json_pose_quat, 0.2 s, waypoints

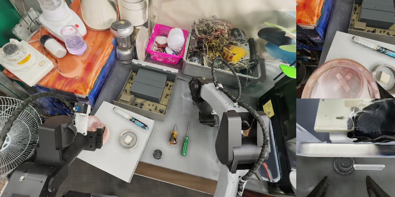R 385 -271 36, -11 -55 -83, -99 14 3, 61. L 247 221 183, 70 -2 -72, -4 -100 0, 80. Camera 84 9 699, 50 4 -86, 9 -100 1
{"right": {"position": [0.385, -0.271, 0.036], "rotation": [0.231, 0.630, -0.720, 0.177], "gripper": 0.061}, "left": {"position": [0.247, 0.221, 0.183], "rotation": [0.006, 0.926, -0.019, 0.377], "gripper": 0.080}}

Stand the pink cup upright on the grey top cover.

{"right": {"position": [0.385, -0.276, 0.033], "rotation": [0.220, 0.636, -0.717, 0.181], "gripper": 0.062}, "left": {"position": [0.247, 0.222, 0.183], "rotation": [0.005, 0.926, -0.019, 0.377], "gripper": 0.039}}
